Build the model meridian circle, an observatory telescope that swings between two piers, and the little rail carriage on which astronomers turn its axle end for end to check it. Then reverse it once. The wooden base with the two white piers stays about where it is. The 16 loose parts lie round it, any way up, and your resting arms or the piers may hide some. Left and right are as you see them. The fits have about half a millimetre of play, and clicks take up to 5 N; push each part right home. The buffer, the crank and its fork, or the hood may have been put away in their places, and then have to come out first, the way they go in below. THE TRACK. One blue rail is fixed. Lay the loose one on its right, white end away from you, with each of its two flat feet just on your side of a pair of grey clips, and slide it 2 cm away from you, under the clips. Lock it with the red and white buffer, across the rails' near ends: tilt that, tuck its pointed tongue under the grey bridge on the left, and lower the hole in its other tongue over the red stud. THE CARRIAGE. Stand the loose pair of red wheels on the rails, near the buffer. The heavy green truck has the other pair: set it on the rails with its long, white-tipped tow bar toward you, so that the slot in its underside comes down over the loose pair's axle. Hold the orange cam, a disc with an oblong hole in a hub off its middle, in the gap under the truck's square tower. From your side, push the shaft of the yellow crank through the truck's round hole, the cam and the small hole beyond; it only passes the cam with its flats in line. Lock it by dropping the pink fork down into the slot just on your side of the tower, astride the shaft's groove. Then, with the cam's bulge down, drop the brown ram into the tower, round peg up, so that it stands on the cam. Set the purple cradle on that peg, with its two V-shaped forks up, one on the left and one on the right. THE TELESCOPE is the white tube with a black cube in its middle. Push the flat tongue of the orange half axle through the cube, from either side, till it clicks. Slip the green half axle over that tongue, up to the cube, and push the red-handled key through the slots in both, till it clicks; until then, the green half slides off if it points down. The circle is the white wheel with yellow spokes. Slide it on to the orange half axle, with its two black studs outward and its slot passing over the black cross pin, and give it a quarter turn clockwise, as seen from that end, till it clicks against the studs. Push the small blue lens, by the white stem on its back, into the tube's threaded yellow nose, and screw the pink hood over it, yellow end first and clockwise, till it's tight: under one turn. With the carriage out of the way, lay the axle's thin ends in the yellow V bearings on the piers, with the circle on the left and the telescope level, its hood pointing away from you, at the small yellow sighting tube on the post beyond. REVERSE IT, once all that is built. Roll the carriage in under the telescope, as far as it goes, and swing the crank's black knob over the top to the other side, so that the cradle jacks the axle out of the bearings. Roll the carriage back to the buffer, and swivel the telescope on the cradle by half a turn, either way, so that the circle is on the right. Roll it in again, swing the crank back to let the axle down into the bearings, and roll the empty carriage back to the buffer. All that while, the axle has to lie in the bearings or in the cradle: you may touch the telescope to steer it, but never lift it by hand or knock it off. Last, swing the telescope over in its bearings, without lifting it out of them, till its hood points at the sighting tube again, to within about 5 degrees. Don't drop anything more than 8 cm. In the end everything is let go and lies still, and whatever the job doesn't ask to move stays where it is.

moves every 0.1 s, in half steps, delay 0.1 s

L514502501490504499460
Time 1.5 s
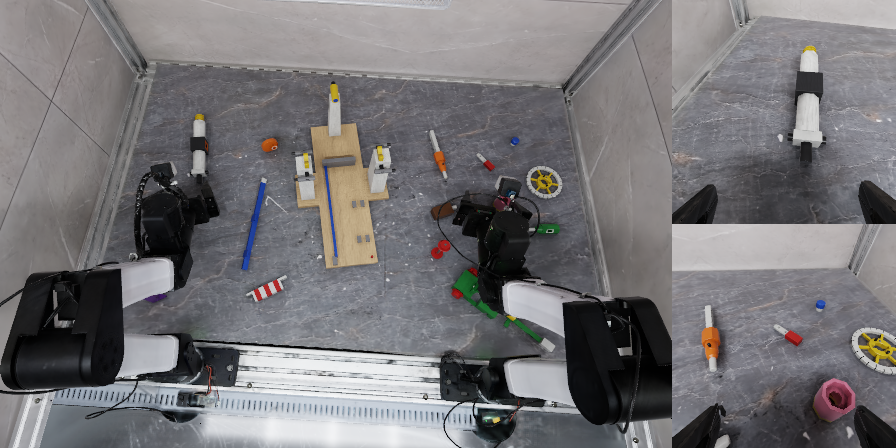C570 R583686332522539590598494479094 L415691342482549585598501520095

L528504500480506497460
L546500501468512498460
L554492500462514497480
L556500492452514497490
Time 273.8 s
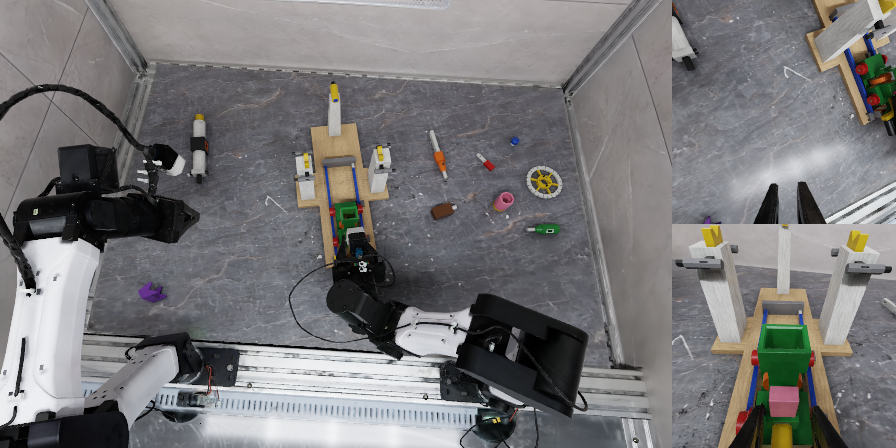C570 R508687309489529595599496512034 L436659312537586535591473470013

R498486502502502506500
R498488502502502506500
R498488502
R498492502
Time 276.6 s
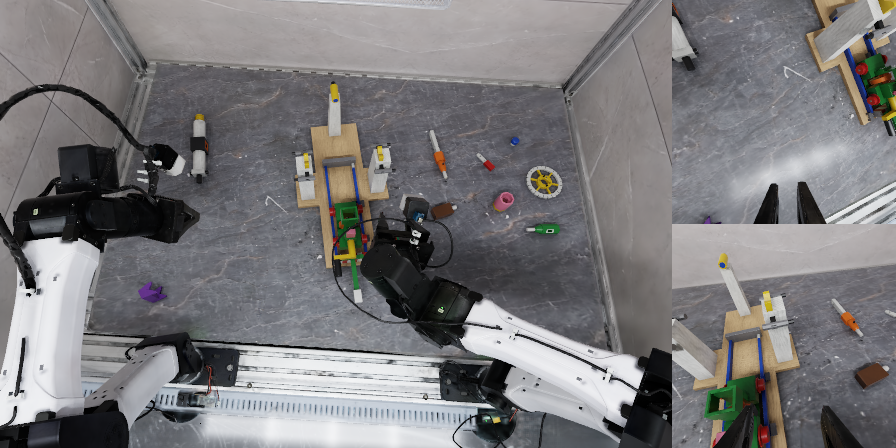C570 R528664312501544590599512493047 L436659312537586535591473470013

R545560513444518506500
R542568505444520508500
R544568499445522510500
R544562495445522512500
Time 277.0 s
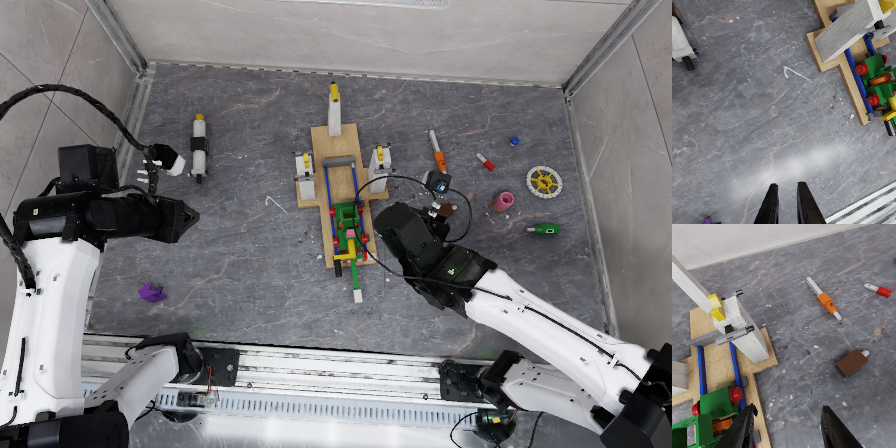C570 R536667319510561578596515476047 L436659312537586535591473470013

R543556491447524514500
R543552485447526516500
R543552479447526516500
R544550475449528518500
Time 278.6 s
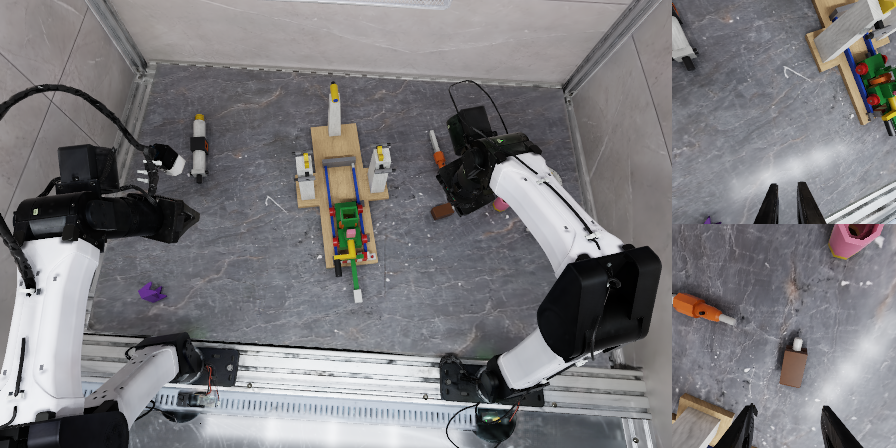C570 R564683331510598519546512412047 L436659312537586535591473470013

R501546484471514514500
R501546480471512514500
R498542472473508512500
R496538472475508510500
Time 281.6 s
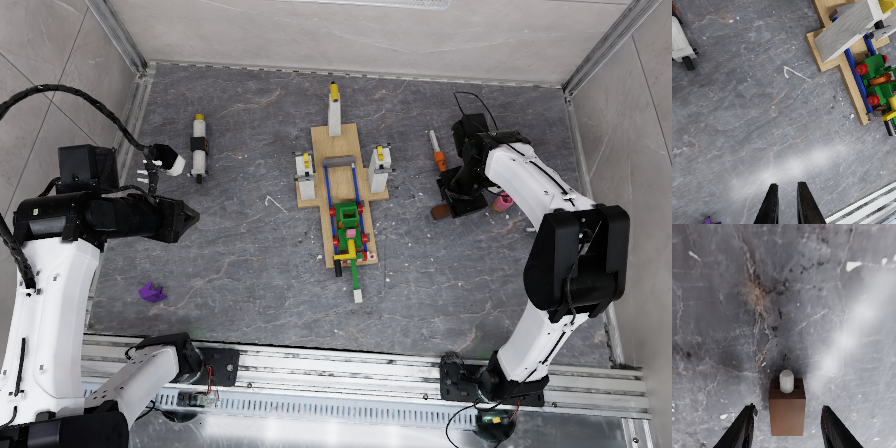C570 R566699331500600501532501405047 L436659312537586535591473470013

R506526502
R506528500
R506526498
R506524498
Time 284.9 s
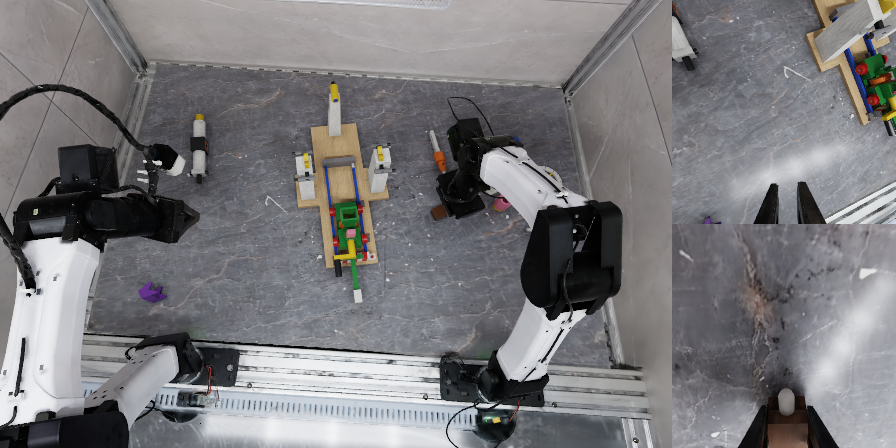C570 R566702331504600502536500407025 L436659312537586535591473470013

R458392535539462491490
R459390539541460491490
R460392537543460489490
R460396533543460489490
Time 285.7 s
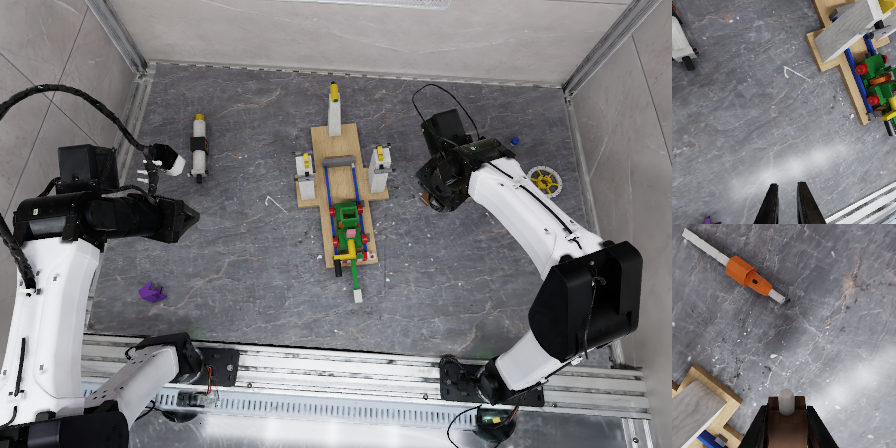C570 R553682336511594532571516431025 L436659312537586535591473470013

R456382523549464487490
R455380519549464489490
R451380519551466488490
R451380519553466488490
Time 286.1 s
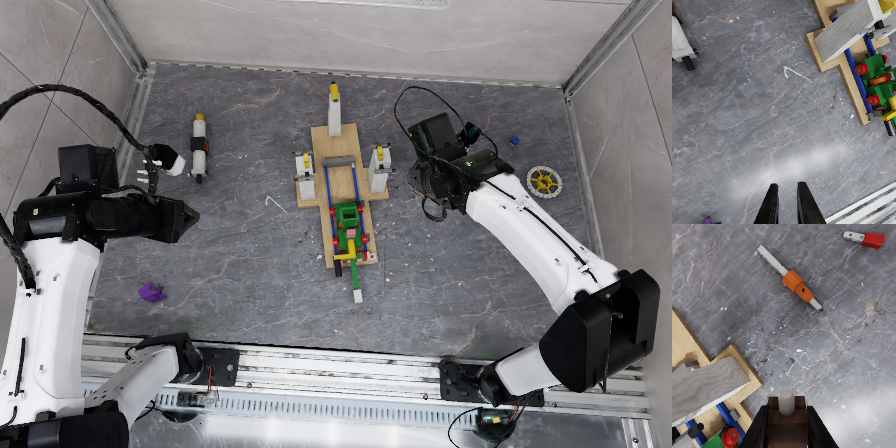C570 R547671336510586549584519450025 L436659312537586535591473470013

R447384522555468488490
R443388522555470490490
R436396527557470490490
R432400529560472492490
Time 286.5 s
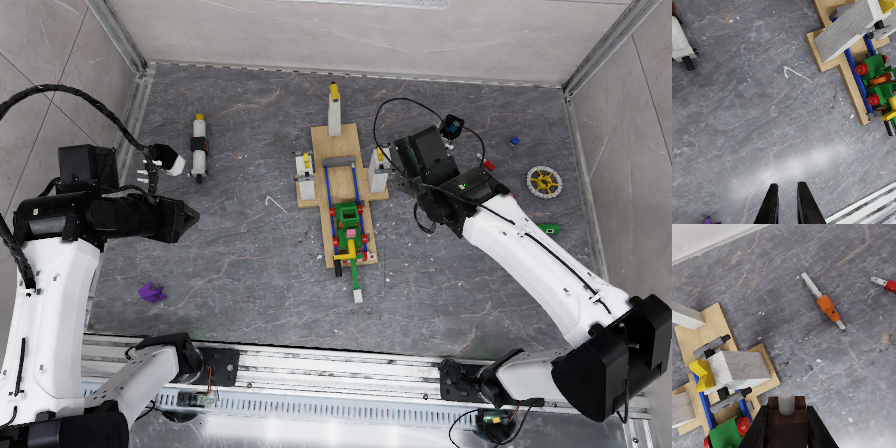C570 R539663336508575565594517469025 L436659312537586535591473470013

R424412531562474494490
R418416532564474496490
R412422528566476497490
R407424525568478501490
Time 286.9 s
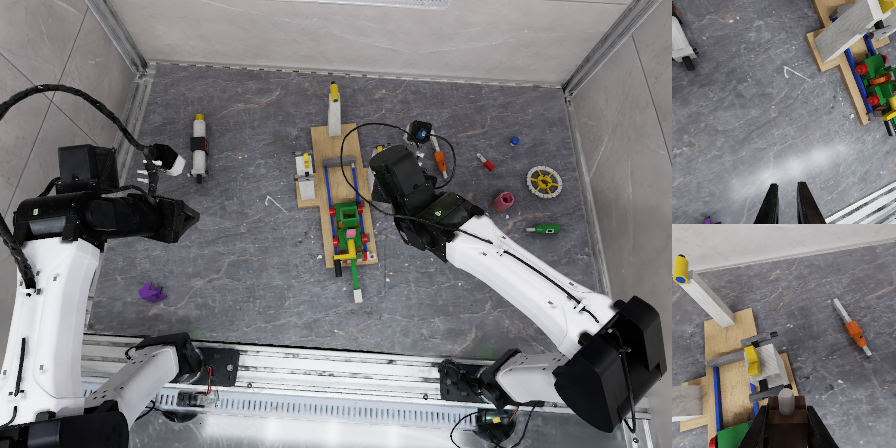C570 R528662337503562579599510489025 L436659312537586535591473470013

R407434515568482503490
R408448506569484505490
R432446509557490508490
R443444494557492512490
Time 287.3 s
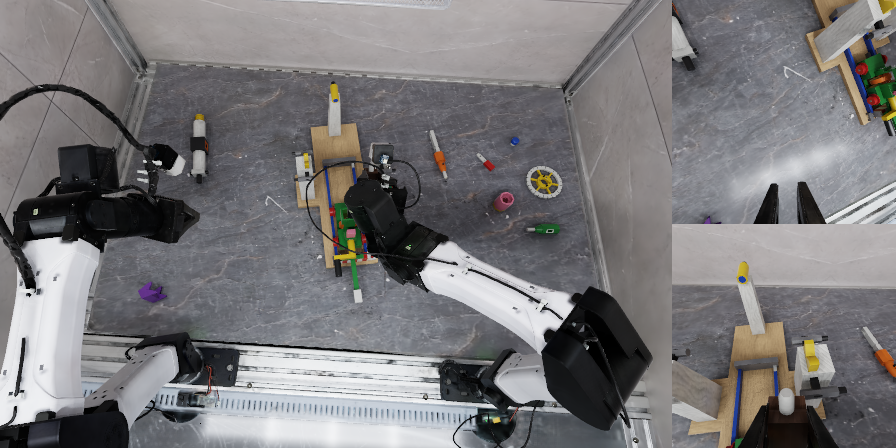C570 R515665334495543590600502504025 L436659312537586535591473470013

R447436482559494516490
R454438479553494518490
R460444467549494519490
R474434466548498523490
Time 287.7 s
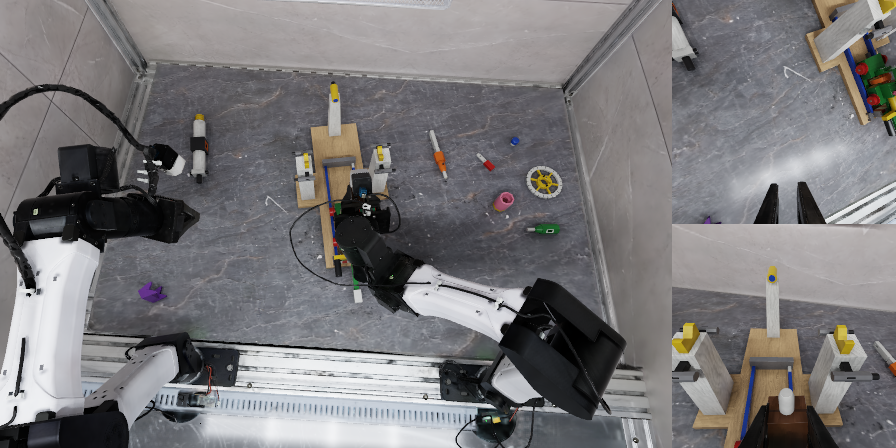C570 R509670329491527596599495511025 L436659312537586535591473470013

R481434463546500525490
R480438469538498523490
R484442475532498524490
R489444481526498524490
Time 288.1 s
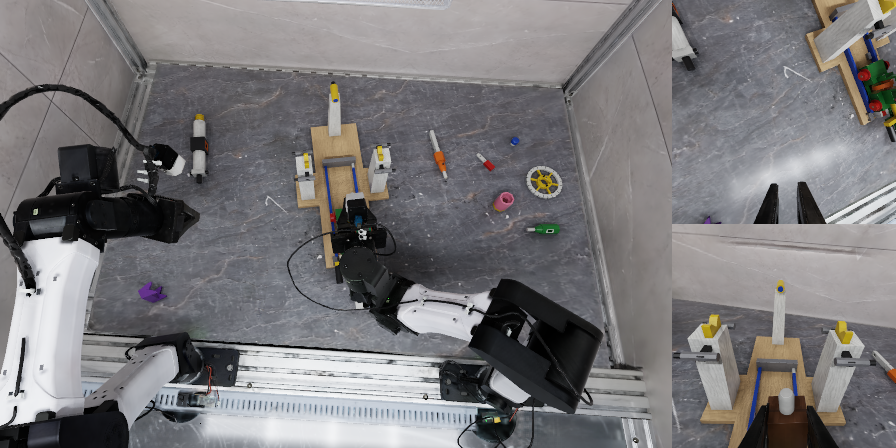C570 R507670323490513599599493511025 L436659312537586535591473470013

R491450481524498524490
R489456481519498521490
R489460483517498519490
R489466485513496517490
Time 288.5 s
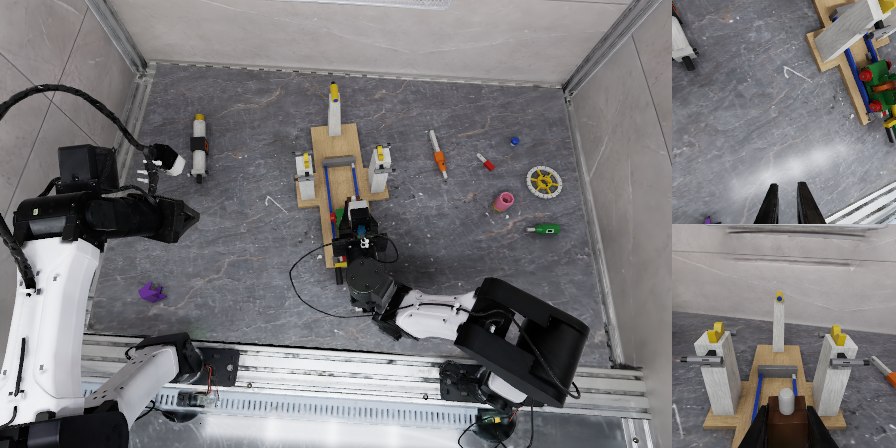C570 R508669321490506599599495510025 L436659312537586535591473470013

R487474485511496515490
R485482487511496513490
R485484487509496513490
R485482487507496512490
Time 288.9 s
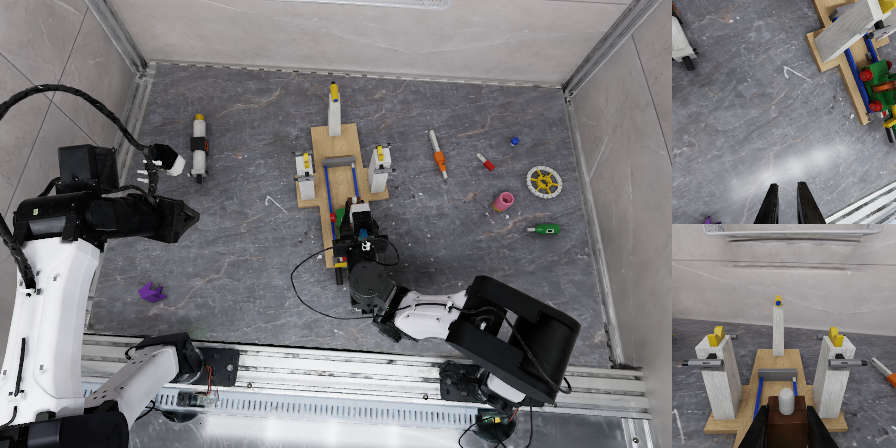C570 R508669321490503600600498510025 L436659312537586535591473470013

R485482487505494510490
R485482487505494508490
R485482487505494508490
R485482487505494508490
R485482487505494508490
R485482487505494508490
R485482487505494508490
R485482487505494508490
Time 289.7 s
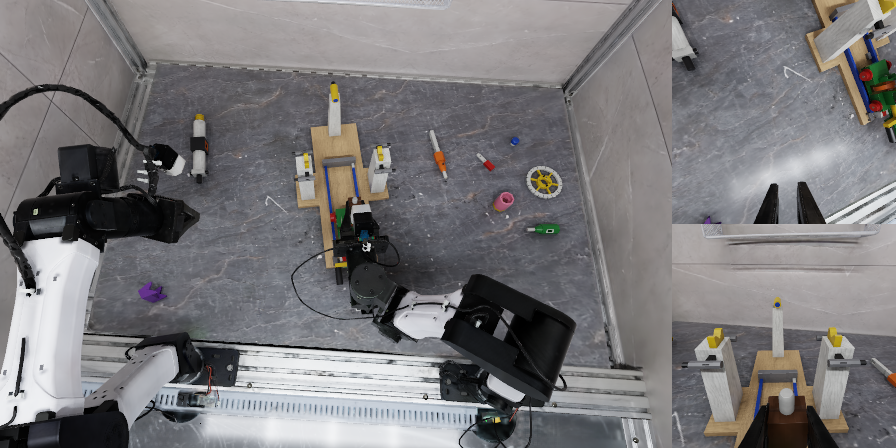C570 R508669321491502600600499509025 L436659312537586535591473470013

R485482487505494508490
R485482489505494508490
R485484489505494508490
R483484489503494508490
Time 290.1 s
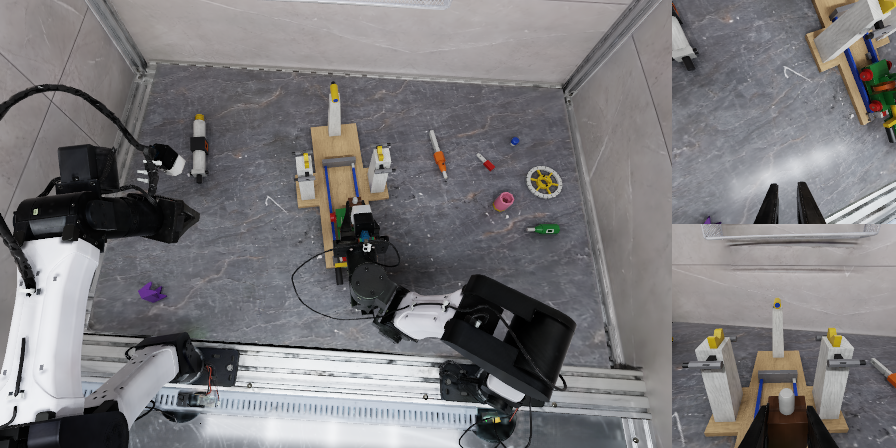C570 R508669320491501600600499509025 L436659312537586535591473470013

R491490491502496504490
R497498490500498500490
R497498490
R495496484502498502490
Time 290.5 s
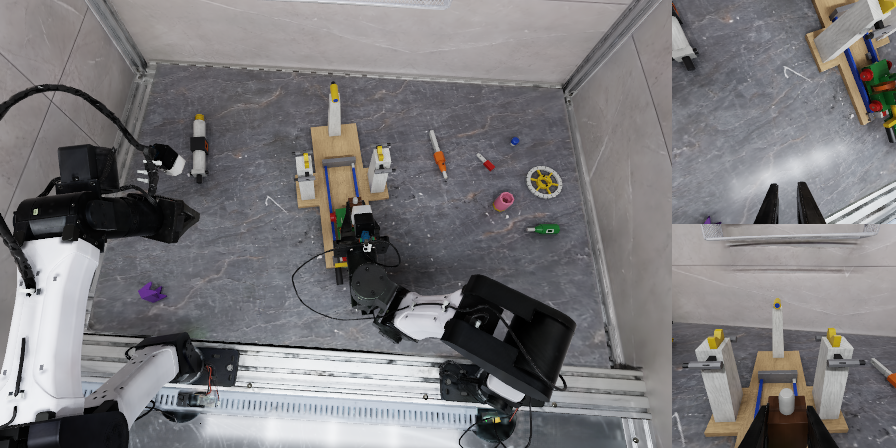C570 R508669320491501600600499509025 L436659312537586535591473470013

R492494478
R490494475502496502490
R486494471
R484496475500494502490
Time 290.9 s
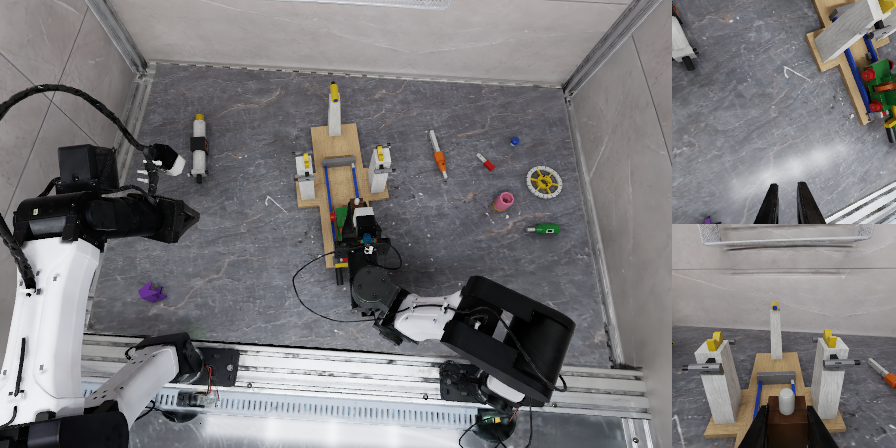C570 R509668319492500600600500508025 L436659312537586535591473470013

R480496471500492502490
R480498469500490500490
R480500471500490500490
R480502475498490498490
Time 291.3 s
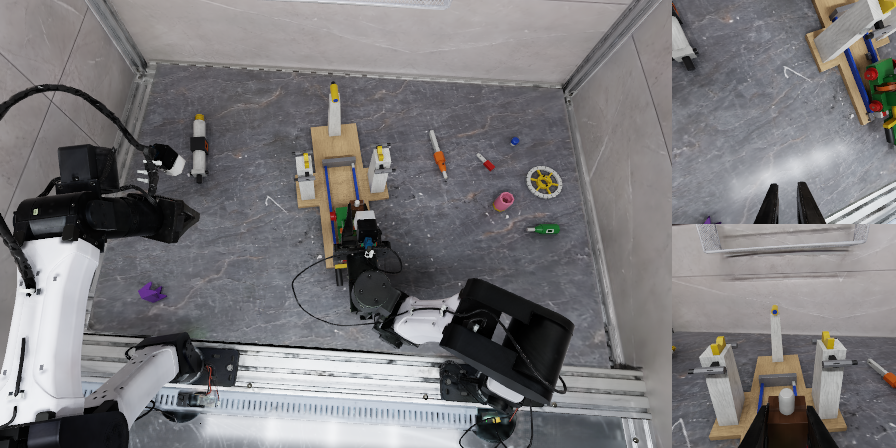C570 R509667318493498600600503507025 L436659312537586535591473470013

R481506479498490496490
R481506479496490496490
R481506481496490494490
R481508481496490494490
R479508481496490494490
R479508481496490494490
R479508481496490494490
R479508481496490494490
R479508481496490494490
R479508481496490494490
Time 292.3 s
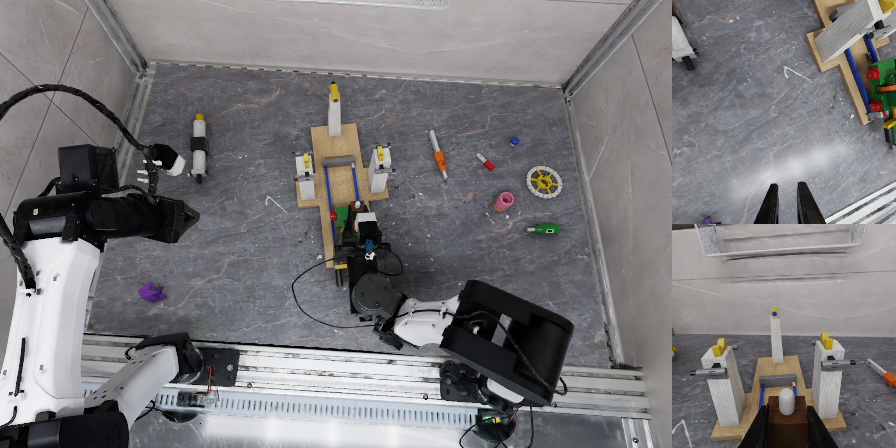C570 R509666317493497600600503507025 L436659312537586535591473470013

R479508481496490494490
R479508483496490494490
R479510487496488494490
R479512491496488494490
R480514495496488494490
R482514501496490494490
R482516505496490494490
R482518507496490494490
R483518511496490496490
R483516511498492496490
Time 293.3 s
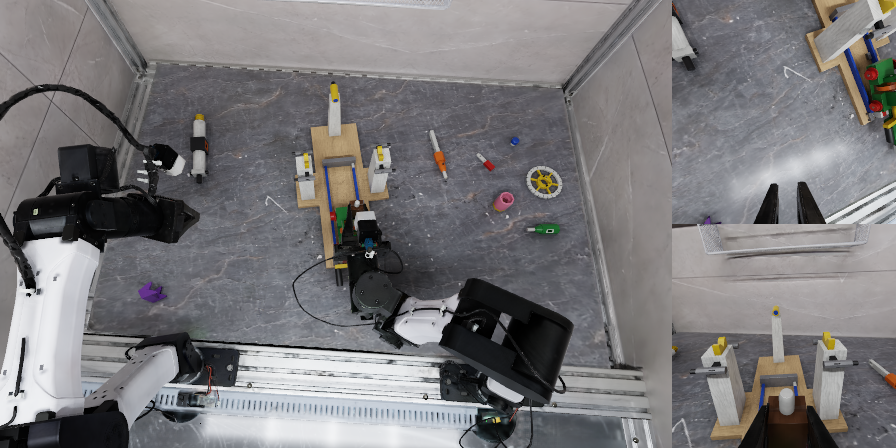C570 R509667318492498600600503508025 L436659312537586535591473470013

R483514513498492498490
R485512513498494498490
R487510513498494498490
R487506513498494500490
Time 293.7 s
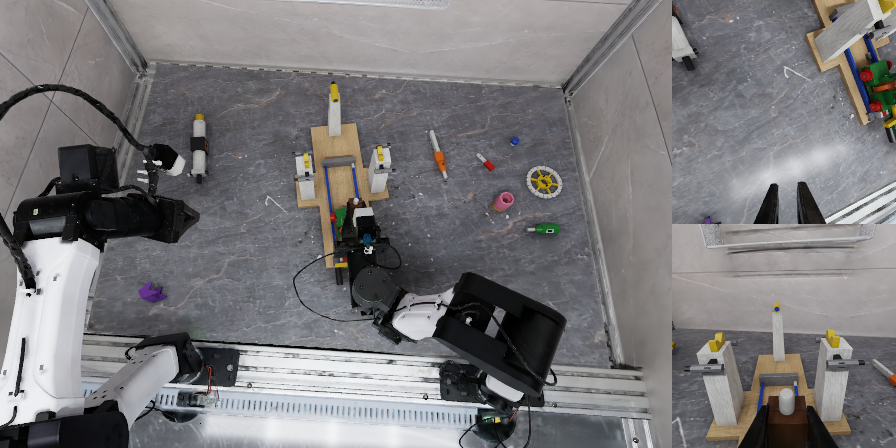C570 R509669320491498600600501509025 L436659312537586535591473470013

R487506515498494500490
R487504517500494502490
R487500515500494502490
R485492513500494504490
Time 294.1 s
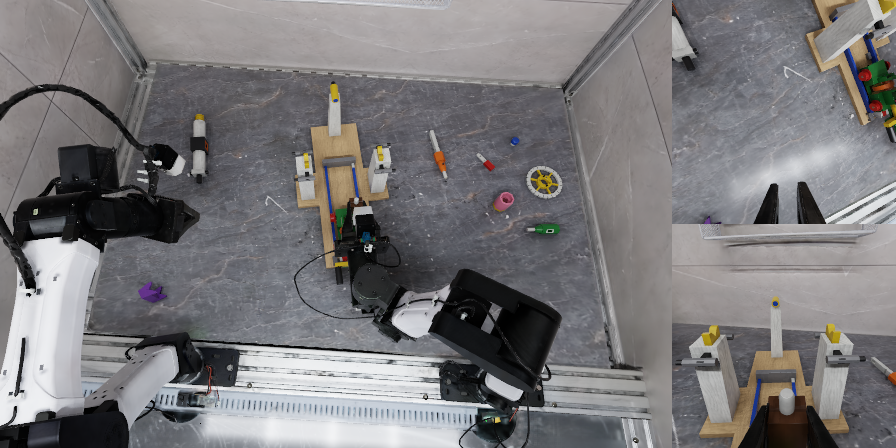C570 R509671321491500600600499509025 L436659312537586535591473470013

R485486509502494506490
R485484509502494506490
R485484509503494508490
R485484509503494508490
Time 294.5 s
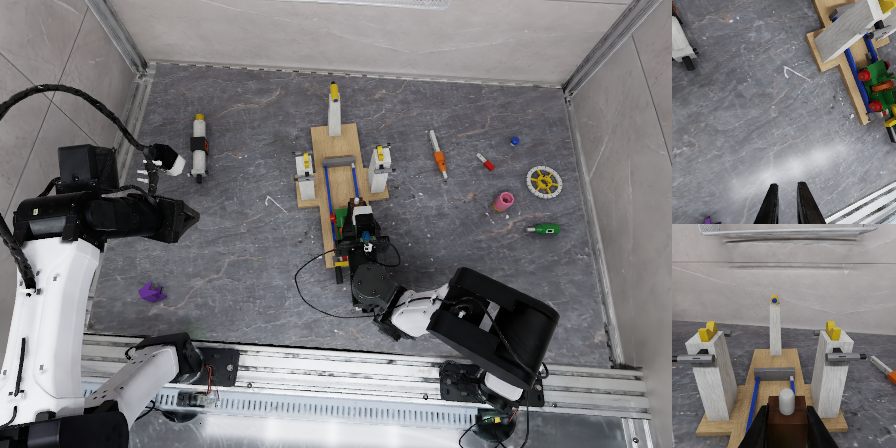C570 R509672322491501600600498509025 L436659312537586535591473470013

R484484507503494508490
R484482507503496508490
R490482505505496508490
R494484502503498508490
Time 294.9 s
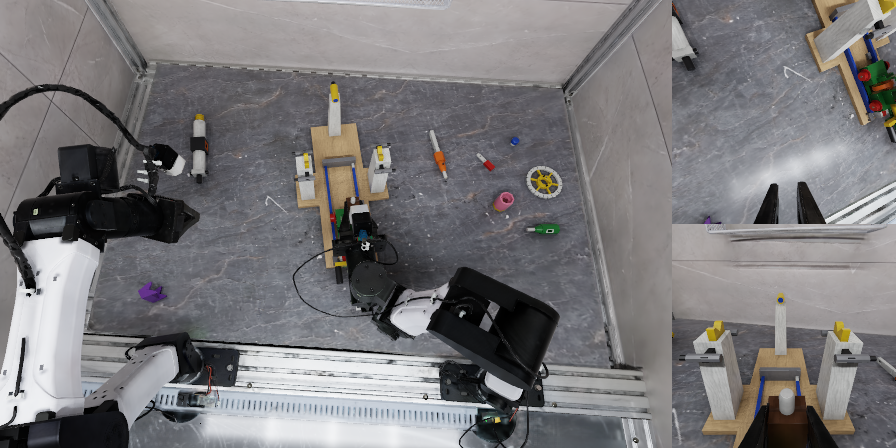C570 R507672322488501599599498512025 L436659312537586535591473470013

R500488500502500506490
R502490502502502506490
R502490502
R502490502
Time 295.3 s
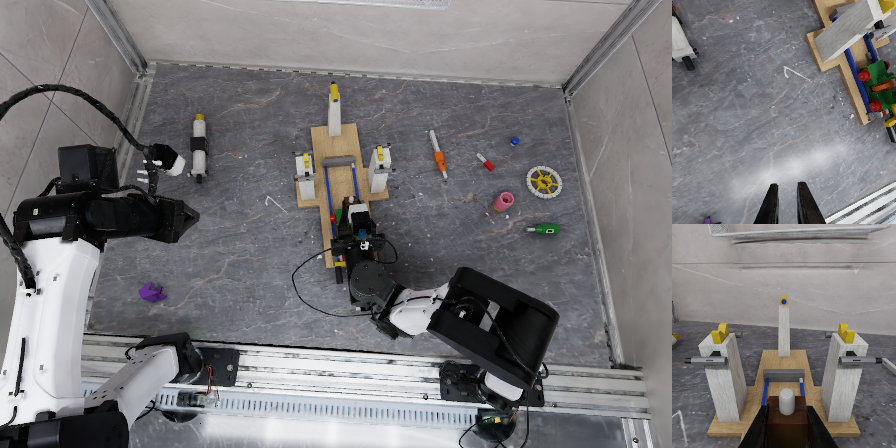C570 R506671322487501599599500513025 L436659312537586535591473470013

R504490500
R504492500
R504492500
R502494500
R502496500
R502496500
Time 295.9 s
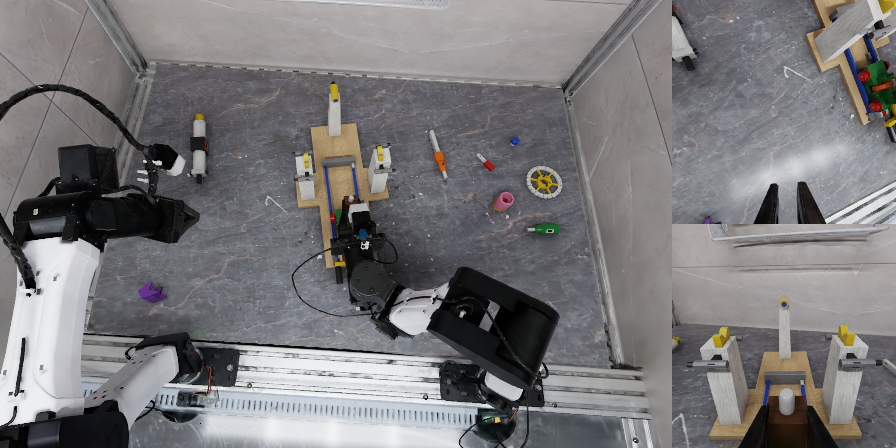C570 R506671322487500599599501513025 L436659312537586535591473470013

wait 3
R500488500
R498478502
R498470498
R496472496
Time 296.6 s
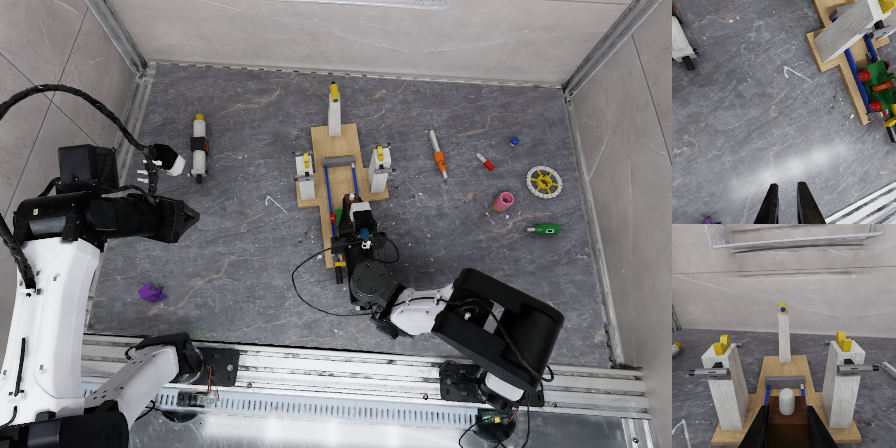C570 R507668322488498599599503512025 L436659312537586535591473470013

R497488484495498492490
R498502476495498490490
R496514468493498488490
R498524466493498488490
